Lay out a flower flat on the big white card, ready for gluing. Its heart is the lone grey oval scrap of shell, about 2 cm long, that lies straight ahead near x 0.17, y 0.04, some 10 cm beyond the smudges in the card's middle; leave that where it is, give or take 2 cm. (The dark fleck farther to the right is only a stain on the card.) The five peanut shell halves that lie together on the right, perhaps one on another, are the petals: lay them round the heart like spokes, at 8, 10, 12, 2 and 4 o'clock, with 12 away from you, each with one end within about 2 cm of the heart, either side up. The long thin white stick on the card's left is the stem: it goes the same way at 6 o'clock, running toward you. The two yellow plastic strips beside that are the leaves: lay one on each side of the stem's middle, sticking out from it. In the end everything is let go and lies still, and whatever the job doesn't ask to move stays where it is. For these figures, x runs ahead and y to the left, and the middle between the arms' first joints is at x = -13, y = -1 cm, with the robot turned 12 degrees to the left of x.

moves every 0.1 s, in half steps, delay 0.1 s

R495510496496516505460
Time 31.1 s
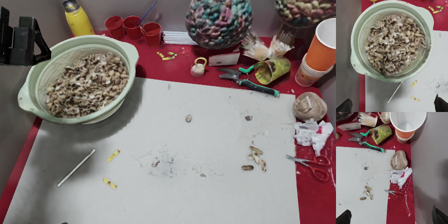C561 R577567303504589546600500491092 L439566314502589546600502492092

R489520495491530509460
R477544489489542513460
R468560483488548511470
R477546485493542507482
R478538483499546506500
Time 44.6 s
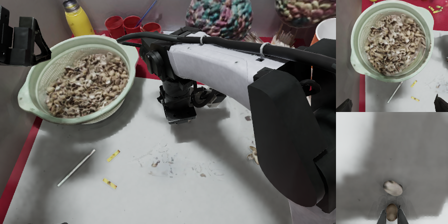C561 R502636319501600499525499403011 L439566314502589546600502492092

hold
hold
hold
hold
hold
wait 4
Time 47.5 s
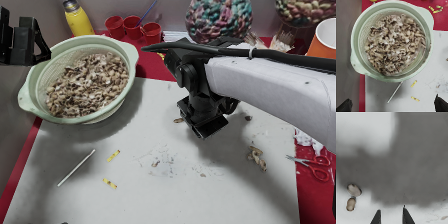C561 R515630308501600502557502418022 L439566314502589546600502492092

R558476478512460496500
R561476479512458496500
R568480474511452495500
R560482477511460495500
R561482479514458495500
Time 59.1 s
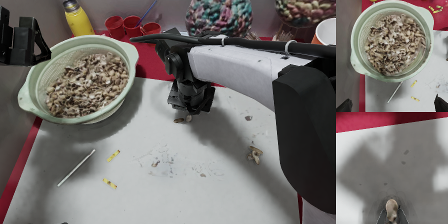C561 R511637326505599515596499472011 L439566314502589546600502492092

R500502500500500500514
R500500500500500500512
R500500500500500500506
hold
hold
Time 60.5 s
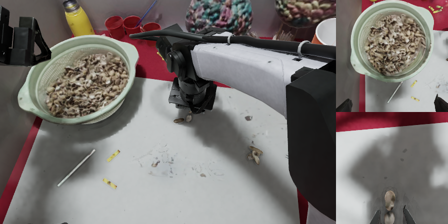C561 R513632324504599516598499481023 L439566314502589546600502492092

R563464443493466505500
R543468460496472505500
R538468461497472507500
R546472450497470507500
R557472442496468505500
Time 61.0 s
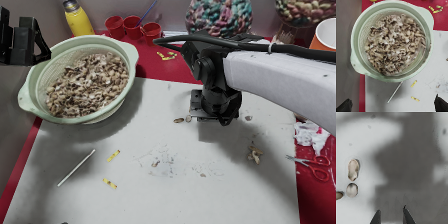C561 R524631315504599511600497496023 L439566314502589546600502492092

R539472462500474507500
R537474462500472507500
R545480453496470505500
R556480443496468505500
R538478461497474507500
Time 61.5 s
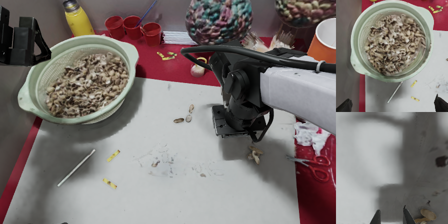C561 R536630305503600507599496512023 L439566314502589546600502492092

R537482459497472507500
R536486457497472507500
R541486454497472507500
R532484462497474507500
R519486474500480507500
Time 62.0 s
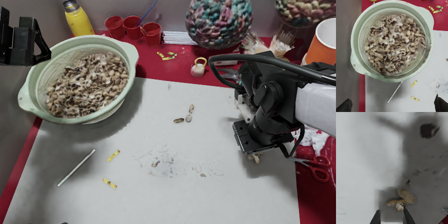C561 R546630296503600503597496526023 L439566314502589546600502492092

R514490478497476507500
R512492479497474507500
R512494479496472505500
R507492483497476507500
R502494489500482507500
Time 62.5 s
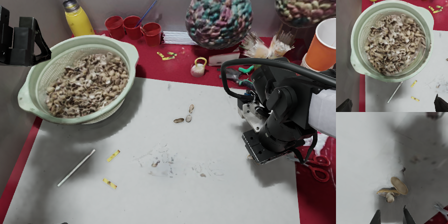C561 R550631292503600500592497539023 L439566314502589546600502492092

R498498494500486507500
R495502493500488507500
R495506496500488507500
R494506499500492507500
R494500499500494507500
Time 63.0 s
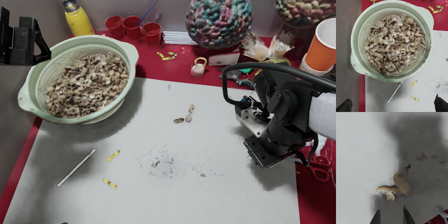C561 R551632291503600498588498547023 L439566314502589546600502492092

R494498499500498507500
R494498499500498507500
R494498499500500507500
R494498499500500507500
R494498499502500506500
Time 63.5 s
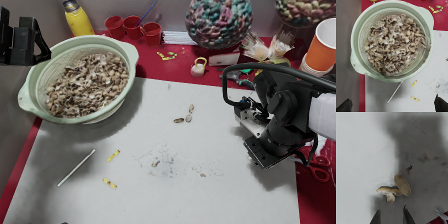C561 R551632291503600498588499548023 L439566314502589546600502492092

R496498501
R496496501
R498494504
R500494503
R500494503
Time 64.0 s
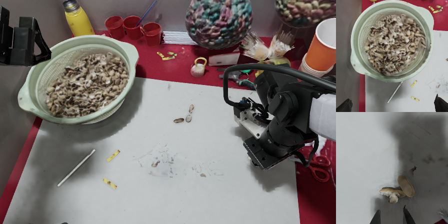C561 R550633290500600497588501548023 L439566314502589546600502492092

R500496503
hold
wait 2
R501502502500508500500
R501504502500518500500
R501508502499526498500
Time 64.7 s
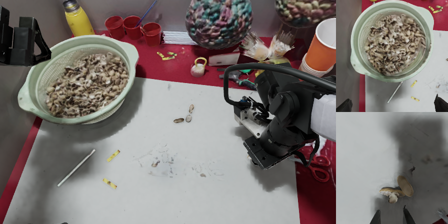C561 R550632291500600499588501548023 L439566314502589546600502492092

R503510500497530500500
R503516498497524500500
R504522495497518500500
R503524493494510499500
R503526490493508497500
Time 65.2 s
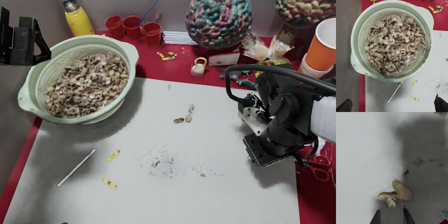C561 R550633292500600501593500538023 L439566314502589546600502492092

R503528493493506497500
R503524490492506499500
R503518490492504499500
R501514492493504497500
R501514492493504497500
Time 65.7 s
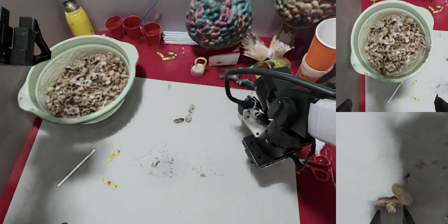C561 R550635292500600501593500537023 L439566314502589546600502492092

R503514490493504497500
R503514493493504497500
R503512493494504499500
R502506496
hold
hold
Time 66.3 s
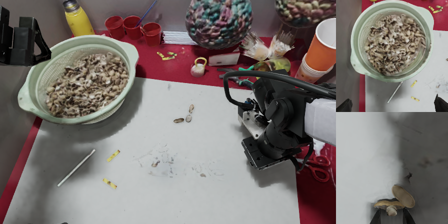C561 R550637291500600498594500535023 L439566314502589546600502492092

hold
R500500500500500500484
R500500500500500500484
R500500500500500500494
hold
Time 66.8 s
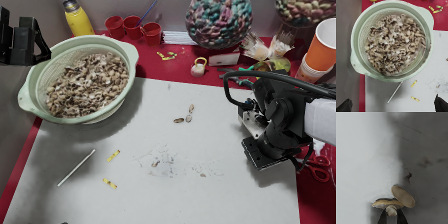C561 R550637291500600498594500535010 L439566314502589546600502492092

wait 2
R499486513507500500500
R497472524514500502500
R497464524514500502500
R496454525517500503500
R492448520506500501500
R486446515494500499500
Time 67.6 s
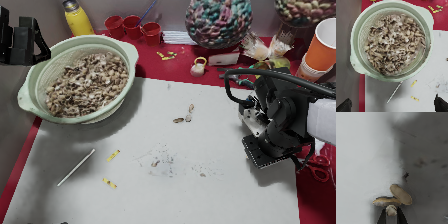C561 R550635291500600500594500534010 L439566314502589546600502492092

R487458516
R488478518
R491488511
R491488509
R491486509
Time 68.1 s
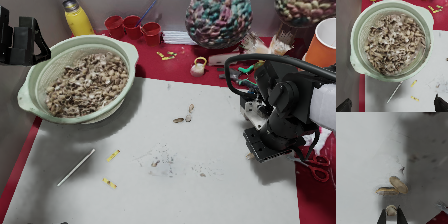C561 R550631292500600497595501533010 L439566314502589546600502492092

R491486509
R491490509
R495494506
R497496502
hold
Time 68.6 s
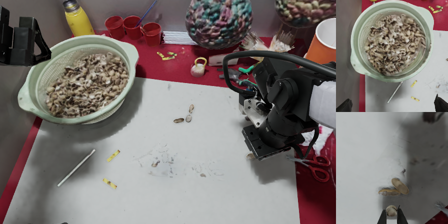C561 R549629294500600498594500534010 L439566314502589546600502492092

hold
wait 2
R489490508503490500500
R474482516503482500500
R453484531503476500500
R439494538500476500500
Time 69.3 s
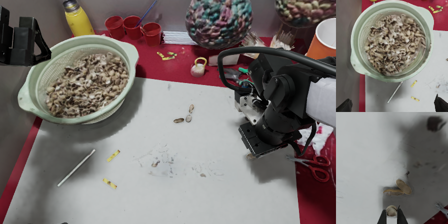C561 R546627295500600500593500538010 L439566314502589546600502492092

R438502537497478500500
R435506536497480500500
R433508540499482498500
R436510538499482498500
R436514538499484498500
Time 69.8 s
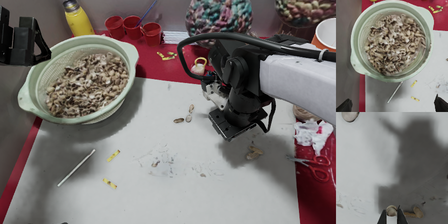C561 R531626305500600500585500552010 L439566314502589546600502492092

R441514534497484500500
R444516532497484500500
R465512520497490500500
R474518516499486498500
R479522512499482498500
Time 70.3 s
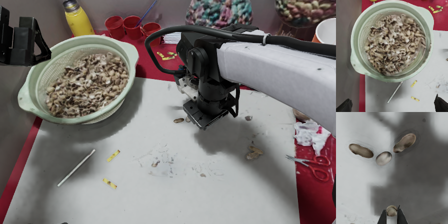C561 R520628311500600499580500560010 L439566314502589546600502492092

R481526511499480498500
R489528505499482498500
R495526506500486500500
R499524506500490500500
R501528502500490500500
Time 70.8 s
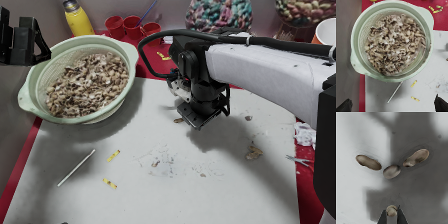C561 R517632313500600498576501566010 L439566314502589546600502492092

R503532498499492498500
R507534493496492498500
R508534487493492497500
R509530489495492496500
R509524489496494498500
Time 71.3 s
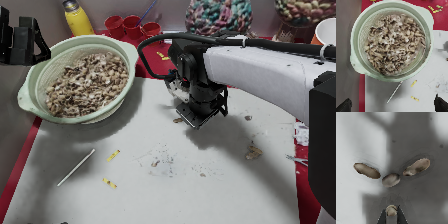C561 R516634314500600500574500567010 L439566314502589546600502492092

R509522489496494498500
R509522489496496498500
R507520490496496498500
R507516493
R505510497
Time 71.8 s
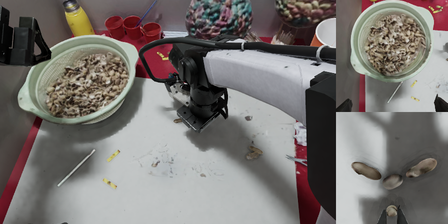C561 R517636313500600499573501568010 L439566314502589546600502492092

R503506498
hold
hold
hold
hold
R500500500500500500513
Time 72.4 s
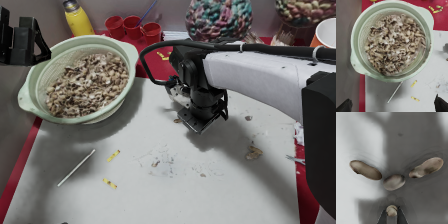C561 R517637312501600498572501569010 L439566314502589546600502492092

R500500500500500500513
R500500500500500500507
hold
hold
hold
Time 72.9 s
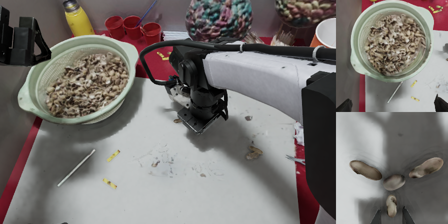C561 R517636313501600498572501569022 L439566314502589546600502492092

R498482504504500502500
R496466508511500505500
R495456511511500505500
R495448511512500506500
R503444505509484506500
R510440500509468506500
R530446486508454504500
R549452475507446503500
R565462464504444502500
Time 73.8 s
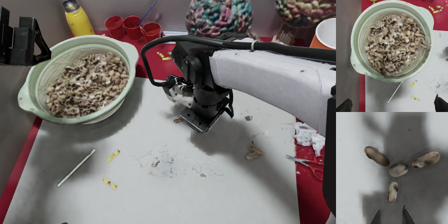C561 R519632311499600500561500580022 L439566314502589546600502492092

R568466461503442500500
R567470460503440500500
R565474461504440502500
R567478460504440502500
R564482459501440502500
